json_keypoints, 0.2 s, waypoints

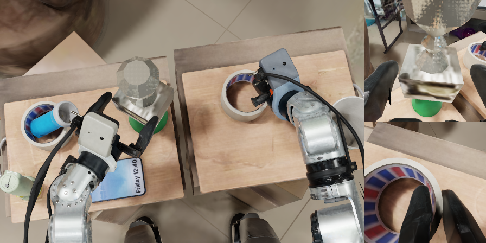R 409 -159 79, 68 21 -70, 30 -95 1, 13. L 365 83 179, 80 -55 -25, -57 -82 1, 75. Camera 150 31 920, 24 -4 -97, -15 -99 0
{"right": {"points": [327.5, -184.6, 162.6, 404.4, -143.5, 78.6, 414.4, -174.7, 78.8]}, "left": {"points": [269.3, 149.1, 208.6, 337.7, 43.7, 179.2, 391.8, 121.7, 178.7]}}

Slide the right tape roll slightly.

{"right": {"points": [327.4, -180.4, 165.6, 406.3, -145.1, 81.8, 412.3, -164.2, 81.8]}, "left": {"points": [250.7, 165.2, 219.6, 320.6, 60.3, 191.4, 374.1, 139.6, 191.3]}}
